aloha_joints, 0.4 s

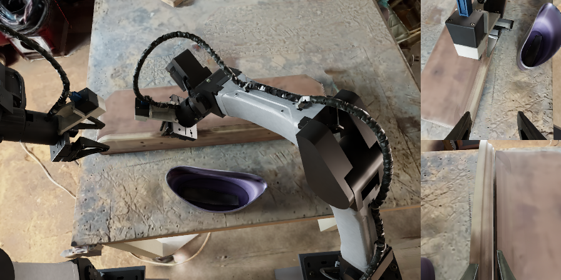R joints 40 123 95 -34 -31 -42, 335 115 81, -2 65 -76, 100 1 -2, 18. L joints 13 88 74 -75 43 88, 285 230 180, 16 -66 -73, -97 -25 2, 53. Camera 5 7 705, 43 0 -90, -7 -100 -3
[0.230, 1.537, 1.287, -1.314, 0.746, 1.539, 0.57, 0.695, 2.151, 1.656, -0.592, -0.536, -0.738, 0.20]

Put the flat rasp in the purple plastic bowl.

[0.230, 1.537, 1.287, -1.314, 0.746, 1.539, 0.58, 0.698, 2.171, 1.610, -0.619, -0.531, -0.736, 0.00]
